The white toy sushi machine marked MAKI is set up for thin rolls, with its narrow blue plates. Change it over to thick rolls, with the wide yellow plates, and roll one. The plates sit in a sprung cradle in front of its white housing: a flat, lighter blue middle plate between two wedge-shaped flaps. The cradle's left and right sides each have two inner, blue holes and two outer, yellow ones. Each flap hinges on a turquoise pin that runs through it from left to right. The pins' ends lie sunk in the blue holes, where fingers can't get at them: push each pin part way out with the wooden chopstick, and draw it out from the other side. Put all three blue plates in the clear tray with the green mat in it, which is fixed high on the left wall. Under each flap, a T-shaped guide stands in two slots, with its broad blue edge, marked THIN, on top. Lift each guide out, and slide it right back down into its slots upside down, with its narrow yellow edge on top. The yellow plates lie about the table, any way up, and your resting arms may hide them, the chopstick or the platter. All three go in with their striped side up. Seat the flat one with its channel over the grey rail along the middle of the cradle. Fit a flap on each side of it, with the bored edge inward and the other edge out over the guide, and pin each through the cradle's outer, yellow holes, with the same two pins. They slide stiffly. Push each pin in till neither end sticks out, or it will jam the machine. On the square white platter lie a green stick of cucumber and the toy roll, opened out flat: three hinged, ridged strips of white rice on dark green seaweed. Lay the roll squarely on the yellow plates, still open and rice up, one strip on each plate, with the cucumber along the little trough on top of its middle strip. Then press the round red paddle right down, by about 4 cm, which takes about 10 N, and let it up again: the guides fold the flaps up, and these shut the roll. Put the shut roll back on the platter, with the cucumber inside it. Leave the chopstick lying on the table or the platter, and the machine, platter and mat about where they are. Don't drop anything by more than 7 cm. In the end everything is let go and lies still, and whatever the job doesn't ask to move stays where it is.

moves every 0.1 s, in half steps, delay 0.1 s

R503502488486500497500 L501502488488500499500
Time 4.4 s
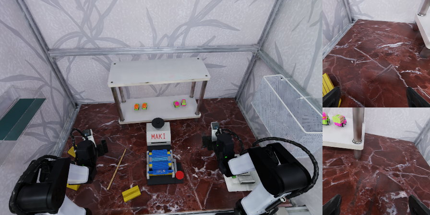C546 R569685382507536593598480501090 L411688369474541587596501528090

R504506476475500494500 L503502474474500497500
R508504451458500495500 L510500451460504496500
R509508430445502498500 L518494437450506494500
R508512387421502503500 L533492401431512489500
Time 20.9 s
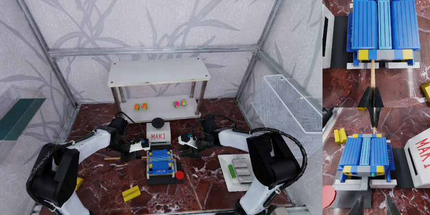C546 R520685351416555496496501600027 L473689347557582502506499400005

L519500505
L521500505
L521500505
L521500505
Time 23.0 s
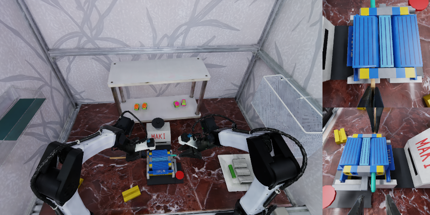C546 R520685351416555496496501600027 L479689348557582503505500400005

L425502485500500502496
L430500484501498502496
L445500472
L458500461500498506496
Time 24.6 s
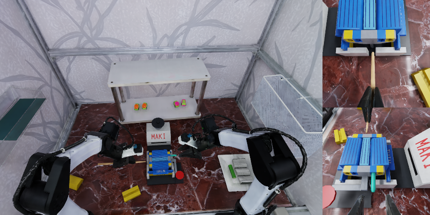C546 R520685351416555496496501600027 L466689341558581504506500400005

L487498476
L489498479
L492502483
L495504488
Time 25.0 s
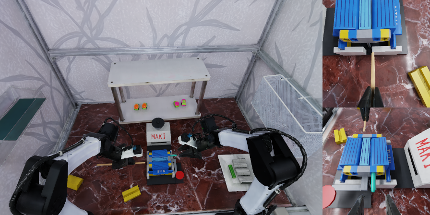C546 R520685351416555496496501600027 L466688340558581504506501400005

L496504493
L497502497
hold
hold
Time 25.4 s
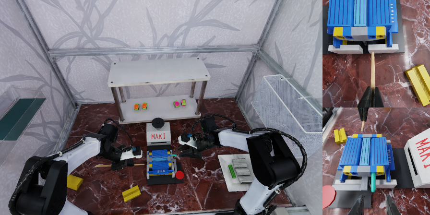C546 R520685351416555496496501600027 L465689338557582502505499400005

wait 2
L508500502
L514500502500498500496
L518500502
L521498505500496502496
L525498508501498502496
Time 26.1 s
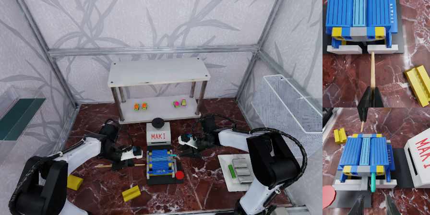C546 R520685351416555496496501600027 L466689337557582502506498400005

L524498510
L519496513
L513496516
L508494517
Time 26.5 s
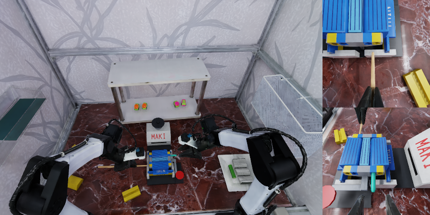C546 R520685351416555496496501600027 L468689337556583501505497400005

L509494515
L509494515
L509494515
L509494515
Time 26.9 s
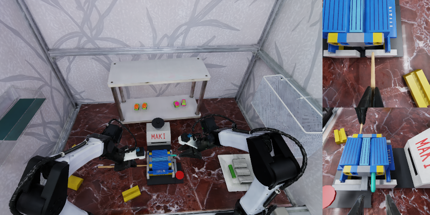C546 R520685351416555496496501600027 L468689337555583501506497400005

L507496512
L506496510
L503500505
hold
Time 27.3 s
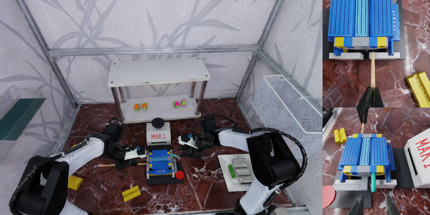C546 R520685351416555496496501600027 L469689338556583503507499400005

hold
hold
hold
hold
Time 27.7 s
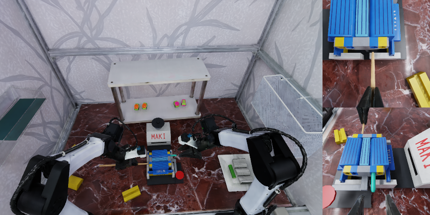C546 R520685351416555496496501600027 L469689339556583503507499400005

L504500501
L506500500
L508500500
L510500501
L510500501
L510498501
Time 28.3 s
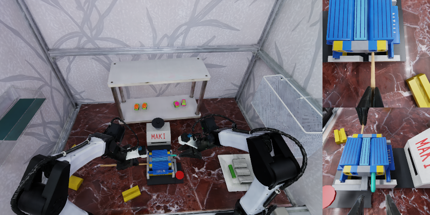C546 R520685351416555496496501600027 L471689338556583502506499400005

L506498501
hold
hold
hold
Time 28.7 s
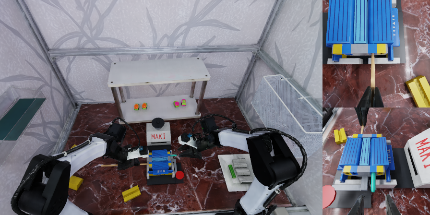C546 R520685351416555496496501600027 L472689338556583502506499400005

L506502501
L512504503
L512504503
L516502504
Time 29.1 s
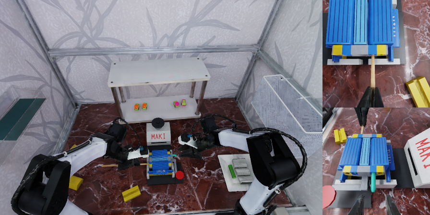C546 R520685351416555496496501600027 L472689338556583502506499400005

L516502502
L517502504
L517504504
L520504503
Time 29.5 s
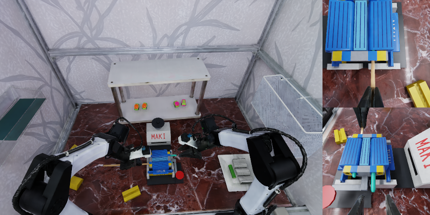C546 R520685351416555496496501600027 L475689339556583502506499400005

L518504502
L520504503
L520504503
L517504504
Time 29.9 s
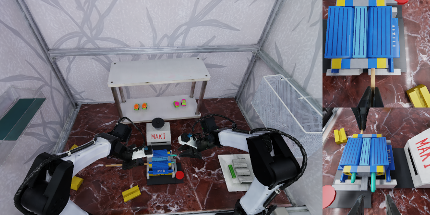C546 R520685351416555496496501600027 L477689339556583503506499400005

L517504504
L517504504
L517504504
L512504503
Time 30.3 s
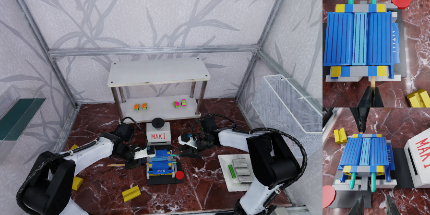C546 R520685351416555496496501600027 L479689339556583502506499400005

L507504504
L505504503
L505504503
L505504503
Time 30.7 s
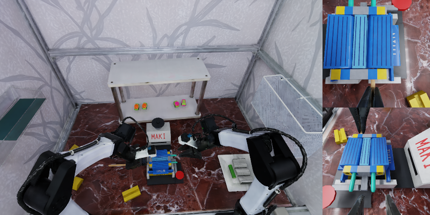C546 R520685351416555496496501600027 L480689339556583502507498400005

L505504503
L503504503
L501504502
L501504502
L500504502
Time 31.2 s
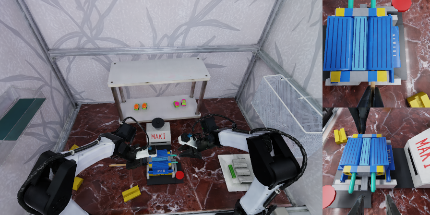C546 R520685351416555496496501600027 L481689339556583502506499400005

L480504499502502500496
L458504495503504503496
L440504493
L425506487
L418506490499498504496
L421504492500494506496
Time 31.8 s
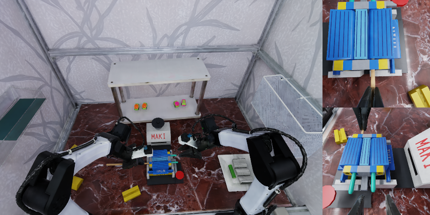C546 R520685351416555496496501600027 L477689339558582502504499400005

L429506513500484506496
L435510535502474507496
L421516567502458507496
L413522581500446506496
